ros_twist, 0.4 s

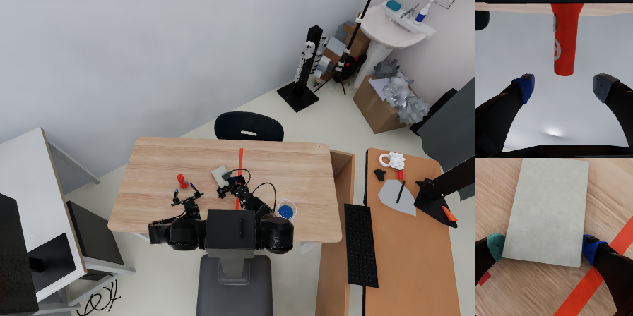R 363 56 16, 55 45 -70, 63 -78 0, 85. L 301 265 102, 91 39 -16, -39 92 -1, 70. Camera -163 -38 1292, 47 3 -88, 2 -100 -2

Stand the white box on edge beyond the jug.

right_twist: {linear: {x: -0.004, y: 0.003, z: -0.002}, angular: {x: -0.02, y: 0.00, z: 0.02}}
right_gripper: {position: 0.044}
left_twist: {linear: {x: 0.000, y: 0.000, z: 0.000}, angular: {x: 0.00, y: 0.00, z: 0.00}}
left_gripper: {position: 0.070}
